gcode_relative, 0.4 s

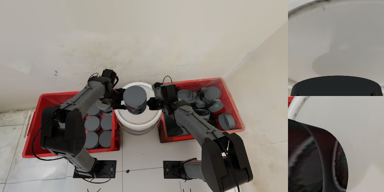R 341 -44 462, 34 57 -74, 22 -82 -53, 10. L 344 89 451, -2 -48 -88, 100 -3 -1, 68. Camera 75 -7 1124, 43 -1 -90, 1 -100 2

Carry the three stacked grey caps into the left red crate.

T1 G91 G1 X-17.7 Y77.7 Z19.6 A2.8 B1.1 C2.2 S10.6
T2 G91 G1 X-9.6 Y60.5 Z3.9 A0.5 B-0.1 C1.2 S68.1
